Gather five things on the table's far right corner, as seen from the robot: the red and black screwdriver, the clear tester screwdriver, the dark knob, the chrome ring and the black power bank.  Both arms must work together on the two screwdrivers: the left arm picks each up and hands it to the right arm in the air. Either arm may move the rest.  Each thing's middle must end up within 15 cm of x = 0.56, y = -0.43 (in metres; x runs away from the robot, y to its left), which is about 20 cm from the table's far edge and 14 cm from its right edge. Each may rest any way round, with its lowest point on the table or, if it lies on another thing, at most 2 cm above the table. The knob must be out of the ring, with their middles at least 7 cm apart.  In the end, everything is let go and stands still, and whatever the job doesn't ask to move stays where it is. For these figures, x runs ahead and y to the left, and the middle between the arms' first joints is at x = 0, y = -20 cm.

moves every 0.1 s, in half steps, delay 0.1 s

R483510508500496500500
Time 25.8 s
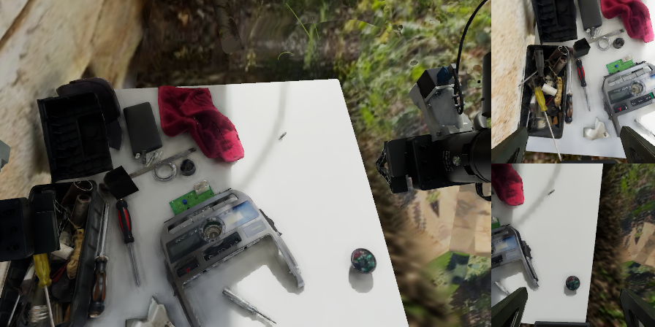C560 R563604310492588547598500517092 L428604288493587549599500514092

R465520514502492501500
R430542527502484501500
R407556534501480503500
R392568538501476503493
R388574541499476502493
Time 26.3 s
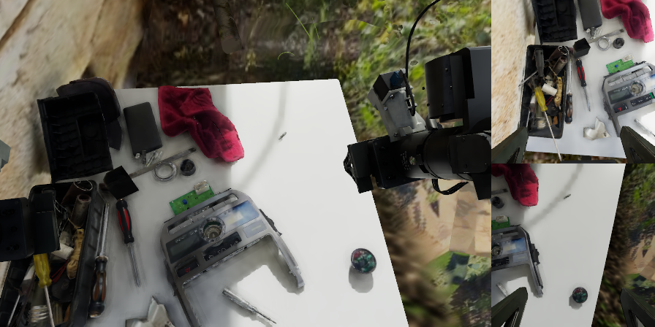C560 R548612316484586548595500532089 L428604288493587549599500514092

R384580541497476501493
R384580541499476502500
R384578541499476502495
R385578539499476502500
R382580540499474502495
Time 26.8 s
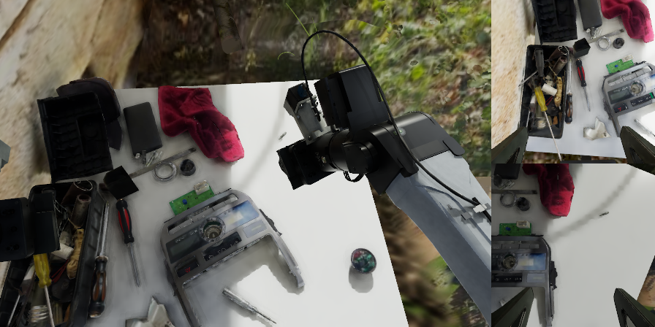C560 R524626326473585545587501550080 L428604288493587549599500514092

R383582538499474502500
R381582538499472502495
R379576539500470500500
R372566542503466503495
R365550550507464508500
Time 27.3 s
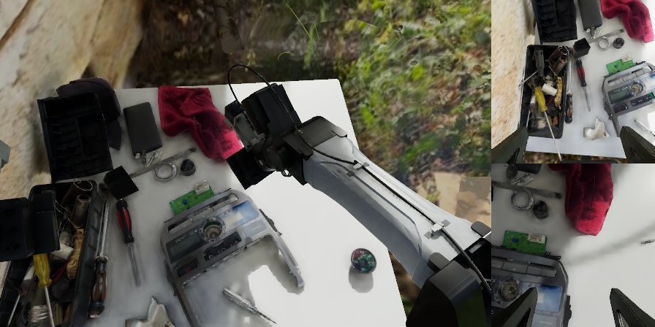C560 R501646335467586539577501564072 L428604288493587549599500514092

R365544550509462509495
R366544546507462508500
R383538538507466508500
R397530532507470508500
R421512523507476508500
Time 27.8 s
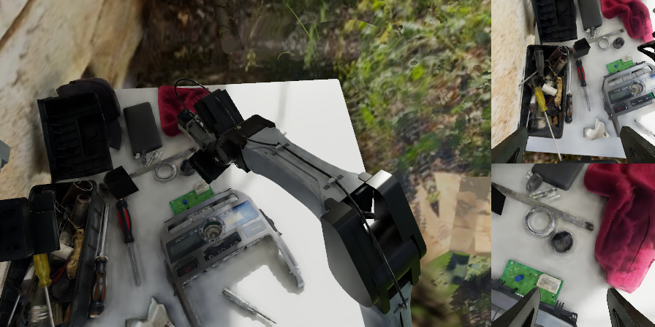C560 R478661344459585533562500578067 L428604288493587549599500514092

R436500519506482507500
R457490511505486509500
R471488504504490506500
R478490499502492505500
R479490502502492505500
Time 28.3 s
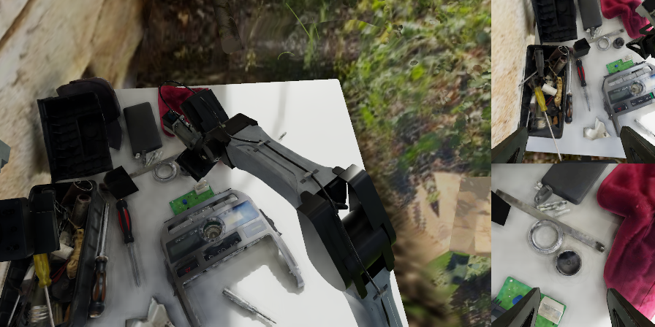C560 R471663347456584531557500582067 L428604288493587549599500514092

R479490502502494505500
R479490502502494505500
R483492499500494504500
R488494497
R495498497
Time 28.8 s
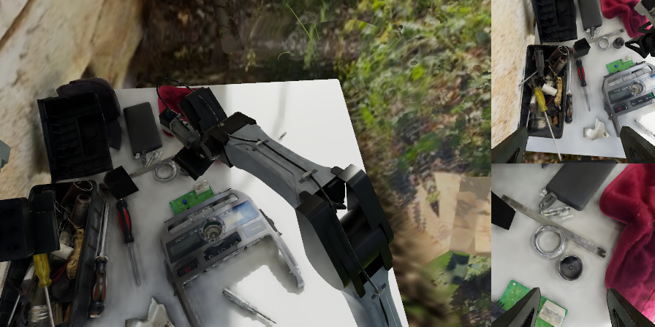C560 R469662348453583531555500583067 L428604288493587549599500514092

hold
hold
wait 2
R494514504
R486528507
R478550510
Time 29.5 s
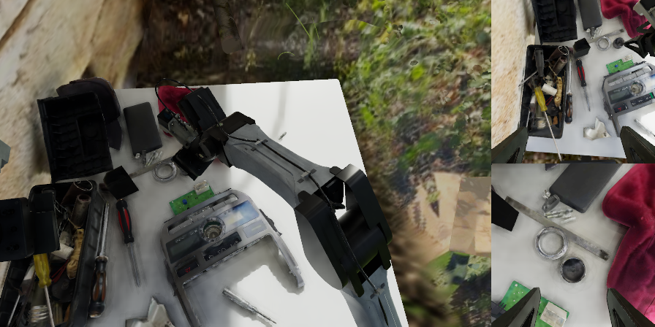C560 R468663348452583530554501584067 L428604288493587549599500514092

R473562512
R480560510
R490554508
R496536509
R502528505
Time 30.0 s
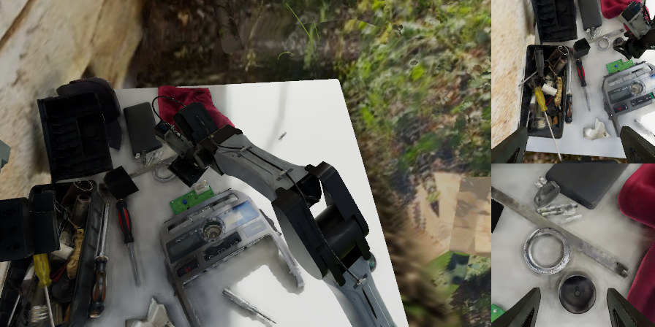C560 R463675349452583529553501585067 L428604288493587549599500514092

R506522501
R507516499
R508516497
R508516497
R508516497
R508516497
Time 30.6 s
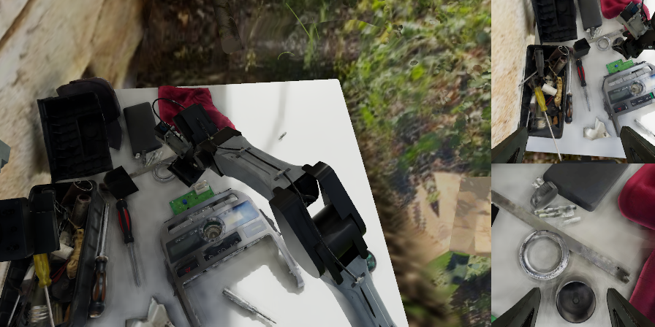C560 R462676350451582530553500585067 L428604288493587549599500514092

R509516495
R509516495
R507510499
R504506500
hold
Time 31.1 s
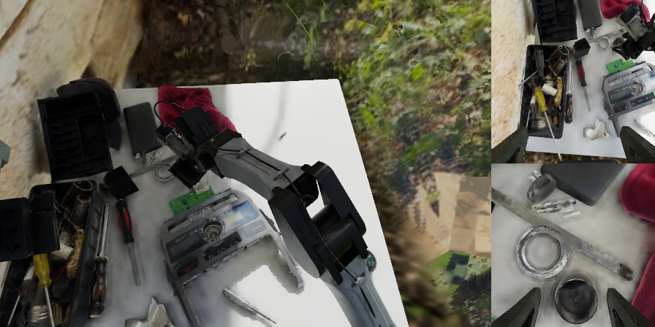C560 R463677349452583530554501584067 L428604288493587549599500514092

hold
hold
hold
R500498500502500501460
R500498500502500501460
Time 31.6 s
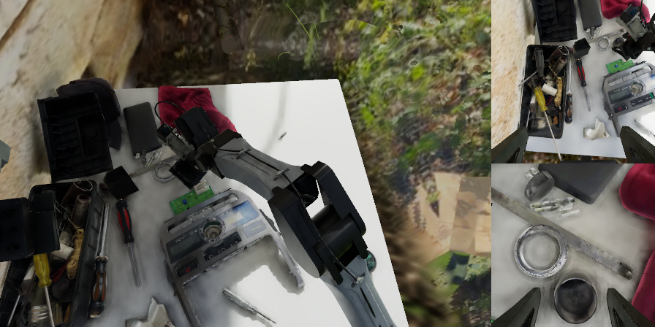C560 R463678349452583530554501584045 L428604288493587549599500514092

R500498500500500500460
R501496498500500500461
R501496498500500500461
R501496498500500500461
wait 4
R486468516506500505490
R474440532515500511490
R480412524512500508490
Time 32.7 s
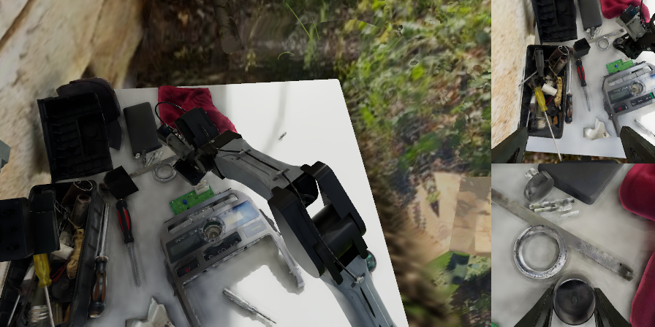C560 R463678350452582530554500584040 L428604288493587549599500514092

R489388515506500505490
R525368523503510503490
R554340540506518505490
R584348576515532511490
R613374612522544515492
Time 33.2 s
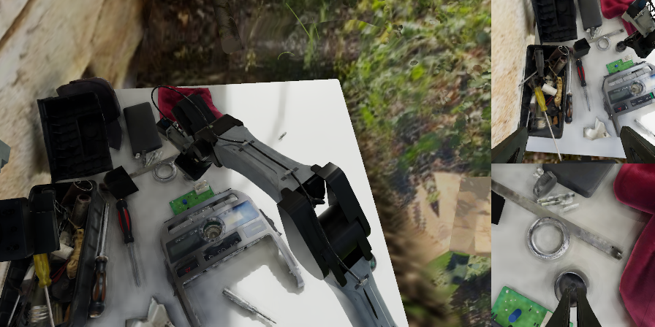C560 R468668348458587526557503582004 L428604288493587549599500514092

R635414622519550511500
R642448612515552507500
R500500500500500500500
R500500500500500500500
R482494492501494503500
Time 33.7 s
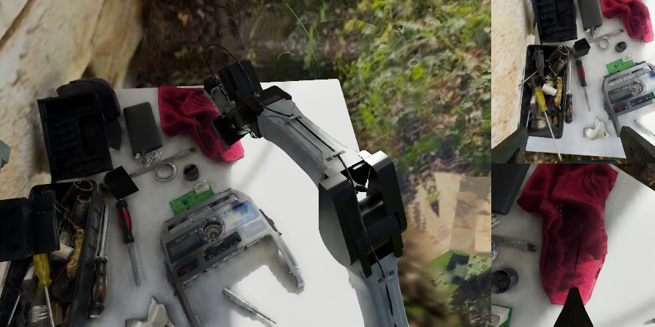C560 R486660363464584541575500567000 L428604288493587549599500514092

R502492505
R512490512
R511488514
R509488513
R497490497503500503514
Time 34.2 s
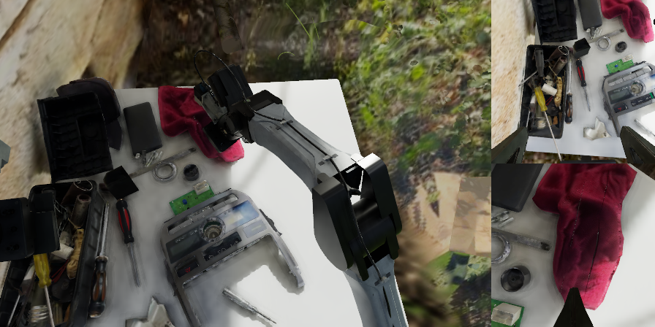C560 R485660362464584540574500567000 L428604288493587549599500514092

R483492479503500503513
R457494445505498504535
R432480422508498506526
R420466415510498507530
R427462424510500507519
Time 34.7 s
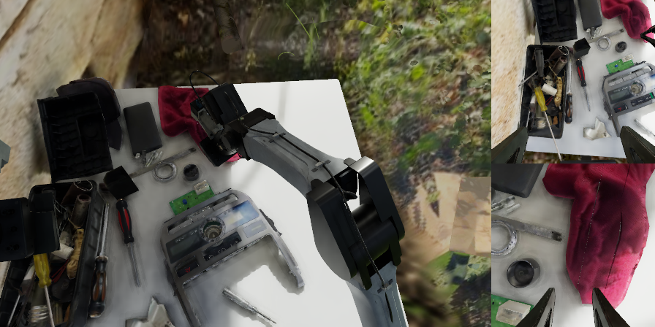C560 R480666353463585538573501568043 L428604288493587549599500514092

R456466451508504506516
R476470471507506503507
R489470490507506503500
R491466500509504504500
R492462503509504504500
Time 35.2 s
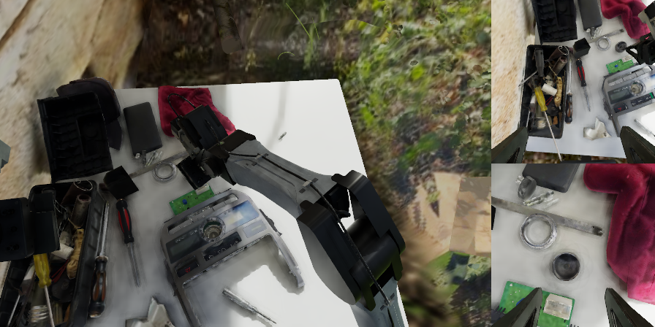C560 R473666344462584538573502569063 L428604288493587549599500514092

R490462502509502504500
R490462502509502504500
R490462502509500504500
R491466500507500503500
R496480500
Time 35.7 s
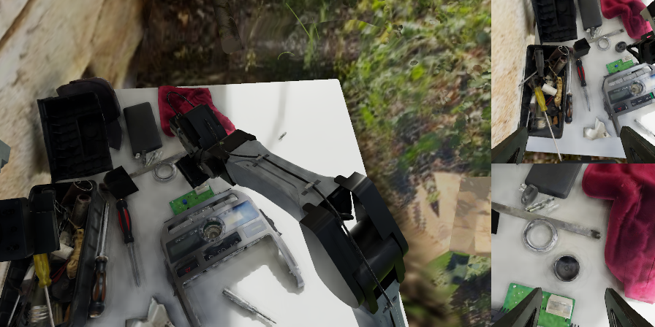C560 R472663344461583541573501568063 L428604288493587549599500514092

R497494501
hold
hold
R491516505
R481530507
R473556512498500499500
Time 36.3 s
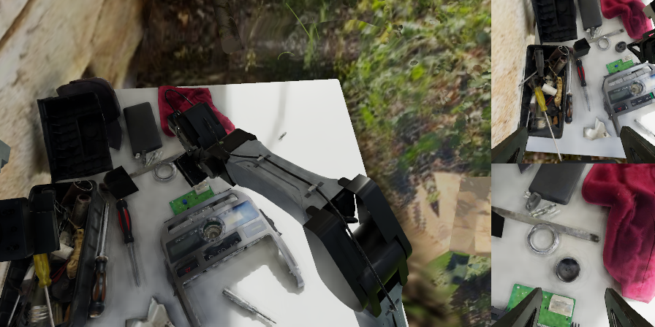C560 R472661344461581543573500568063 L428604288493587549599500514092

R467586514495500496500
R474602512492500494500
R485598509492500494500
R491570509
R494554508
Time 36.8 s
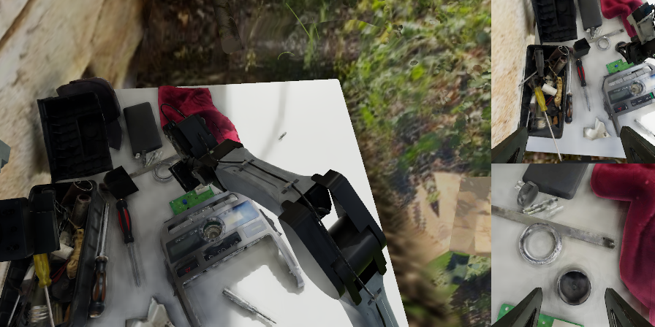C560 R467672345461582542573500568063 L428604288493587549599500514092

R497544505
R499544502
R502544501495500496500
R502542501495500496500
R503542499495500496500
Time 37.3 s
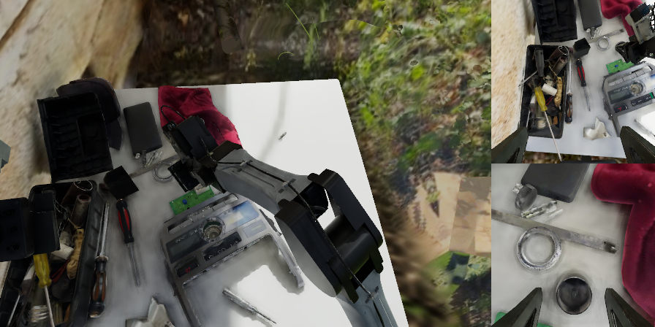C560 R466673347460581543573500568063 L428604288493587549599500514092

R503544499494500495500
R503536499495500496500
R500520500
hold
R498494504
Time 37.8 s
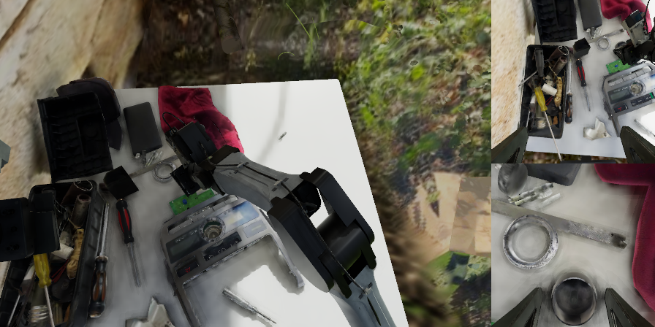C560 R467679346462583541573500568063 L428604288493587549599500514092

R498494504
R498494504
R498494504
R498494504
R499494502
R499496502
R499496502
R499496502
hold
R499496502500500500460
R500498500500500500460
R500500500500500500460
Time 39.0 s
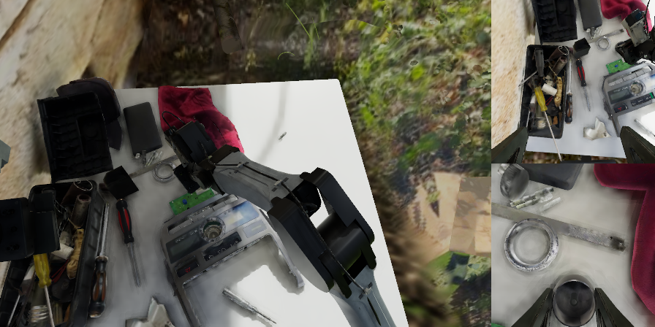C560 R466678346461582541573500568041 L428604288493587549599500514092

R503502499498500499461
R503502499498500499461
R503502499498500499461
hold
hold
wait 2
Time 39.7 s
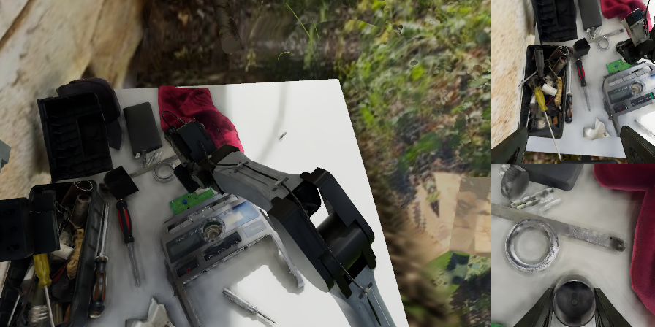C560 R466678346461583541573500568040 L428604288493587549599500514092

R484472515506500505490
R470444532514500513490
R480422528509500509490
R500418513500500500490
R535406519495506496490
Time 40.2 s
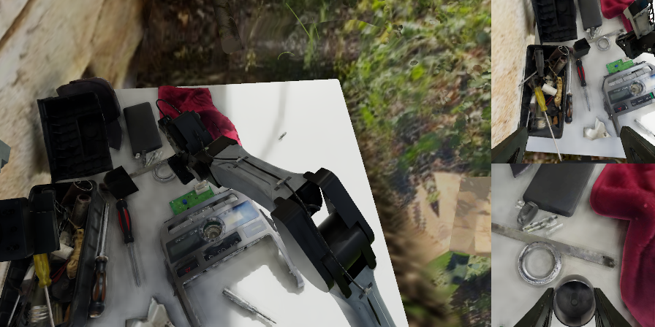C560 R464670349460581543573500568040 L428604288493587549599500514092

R561386539499512497490
R595400570505520503490
R616416591512526508490
R631440594512530508490
R631454589511528505490
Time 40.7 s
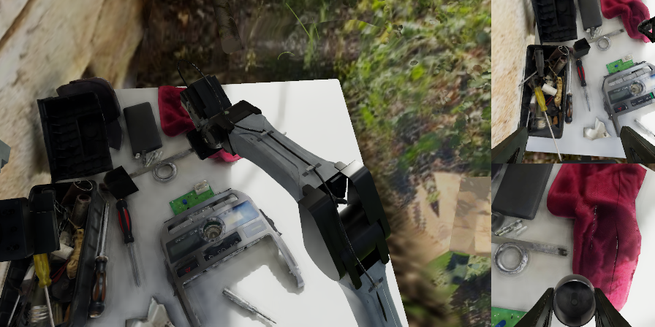C560 R480660360468584544581500558040 L428604288493587549599500514092

R628460586511528505490
R625460587513528506490
R624460590515528507490
R625466593514528504490
R622498589507528503490
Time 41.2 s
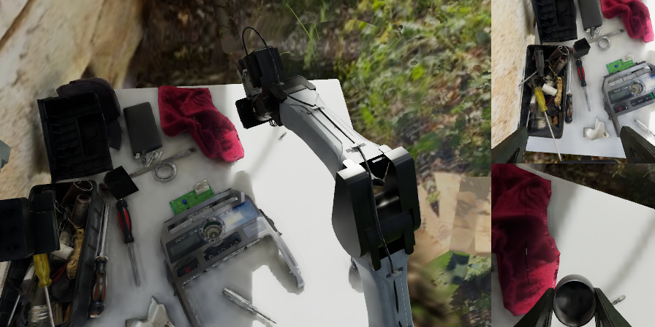C560 R508655378477581554592500539040 L428604288493587549599500514092

R620536584500526500490
R589592555490518498490
R558622531485510495490
R525616512488504497490
R505596509494500499490
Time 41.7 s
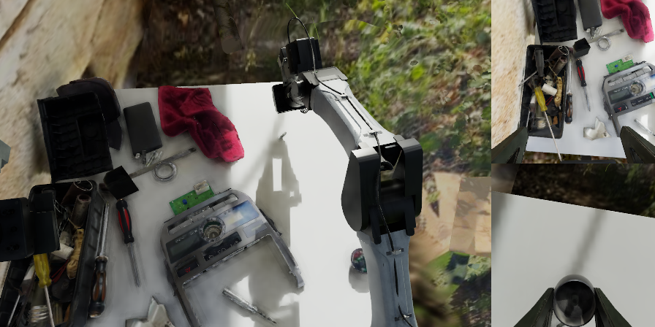C560 R529666392486582556597500524040 L428604288493587549599500514092

R502564501
R502562492
R501556487492498498490
R502550486492498498490
R502542486492498498490
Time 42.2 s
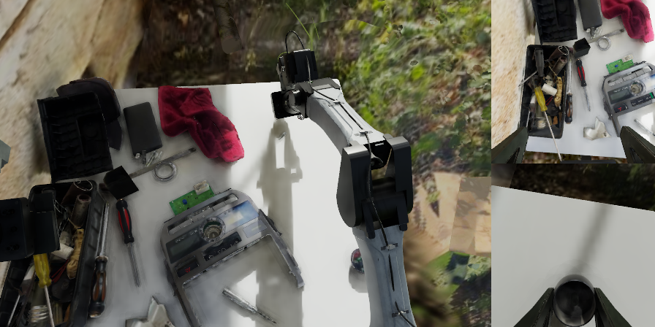C560 R529673394486581557597500524040 L428604288493587549599500514092

R502538486495498497490
R502536486495498497490
R502536486493498497490
R502524490
R501514494
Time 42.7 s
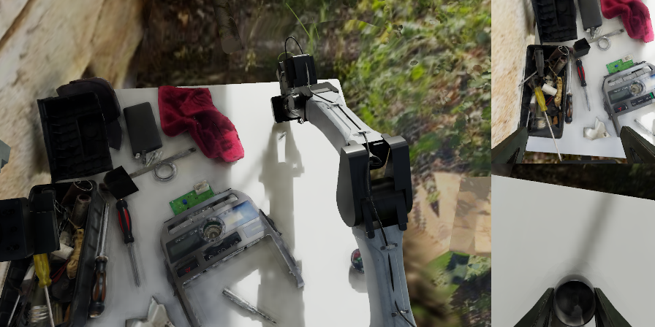C560 R529676393486582556597500524040 L428604288493587549599500514092

R500512496
R501508498
R501506498
hold
hold
